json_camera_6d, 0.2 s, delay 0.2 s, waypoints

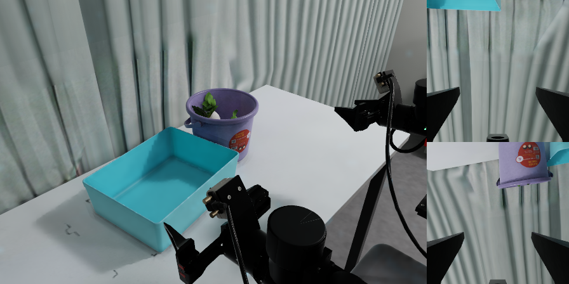R 328 -85 866, -67 -27 69, -74 24 -62, 93. L -30 106 551, -72 -35 59, -69 44 -58, 96. Camera 648, -1 -84 -54
{"right": {"position": [0.328, -0.085, 0.866], "rotation": [-0.003, 0.933, 0.360, -0.744, 0.239, -0.625], "gripper": 0.093}, "left": {"position": [-0.030, 0.106, 0.551], "rotation": [0.063, 0.825, 0.561, -0.687, 0.444, -0.575], "gripper": 0.096}}

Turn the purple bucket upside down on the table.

{"right": {"position": [0.260, -0.124, 0.924], "rotation": [-0.538, 0.756, -0.373, -0.507, -0.644, -0.573], "gripper": 0.067}, "left": {"position": [-0.030, 0.106, 0.551], "rotation": [0.063, 0.825, 0.561, -0.687, 0.444, -0.575], "gripper": 0.096}}
